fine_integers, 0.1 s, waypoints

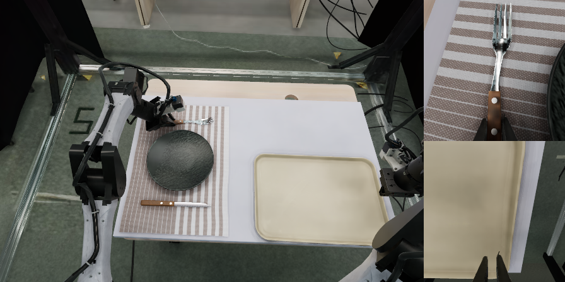R 315 -493 75, -1 0 -100, 0 -100 0, 7. L 558 128 16, 16 -61 -78, -98 -17 -7, 14. Camera 58 -16 798, 48 1 -88, 4 -100 1
31503,-49267,7490,-31371,14,162,736,55837,12810,1647,20088,-17302,7797,1407

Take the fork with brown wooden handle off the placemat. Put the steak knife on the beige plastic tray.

31288,-43271,7490,-31093,-2516,-122,785,55837,12810,5647,20161,-17843,8634,724
